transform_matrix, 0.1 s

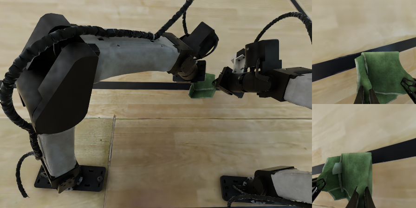R 333 -172 99, 52 31 -79, -14 -89 -43, 9. L 349 -88 106, 42 -38 -82, -16 -92 35, 9. Camera -25 42 562, 48 -1 -88, 6 -100 4
right matrix: 0.840 -0.138 0.524 0.333 -0.338 -0.890 0.307 -0.172 0.424 -0.435 -0.794 0.099; gripper: 0.009
left matrix: 0.893 -0.164 0.420 0.349 0.010 -0.924 -0.383 -0.088 0.451 0.346 -0.823 0.106; gripper: 0.009

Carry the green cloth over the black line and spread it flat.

right matrix: 0.842 -0.111 0.527 0.373 -0.322 -0.888 0.328 -0.167 0.432 -0.446 -0.784 0.103; gripper: 0.000
left matrix: 0.891 -0.173 0.420 0.387 -0.001 -0.926 -0.378 -0.087 0.454 0.336 -0.825 0.107; gripper: 0.000
